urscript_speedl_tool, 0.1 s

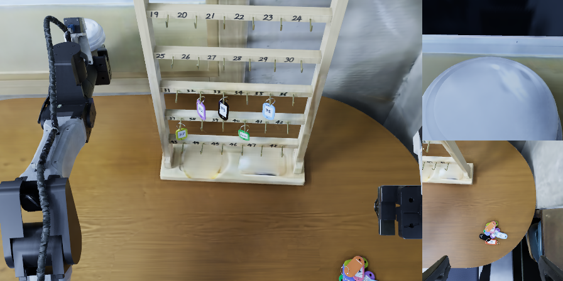R 274 645 275, -1 89 47, 100 1 0, 93. L -274 801 707, -5 32 94, 100 0 6, 58. Camera 947, -1 86 51, 100 2 0

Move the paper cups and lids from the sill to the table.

speedl(in_tool([0.000, 0.000, 0.000, 0.00, 0.00, 0.00]), a=5) # right
rq_move(0) # right
speedl(in_tool([0.000, 0.000, 0.000, 0.00, 0.00, 0.00]), a=5) # left
rq_move(101) # left
